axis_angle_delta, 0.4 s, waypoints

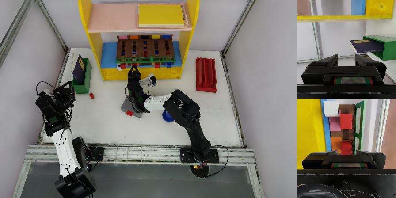R 421 51 194, 100 5 1, 0 0 100, 40. L 271 350 250, 98 -8 -16, -16 2 -99, 35. Camera -198 -24 969, 49 -1 -87, 1 -100 1

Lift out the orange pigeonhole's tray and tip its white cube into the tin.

right position: 4.5 0.2 -0.1; rotation: -0.31 0.13 0.94 0.4; gripper: 3.9
left position: 0.0 0.0 0.0; rotation: 0.51 -0.45 -0.73 0.1; gripper: 3.6
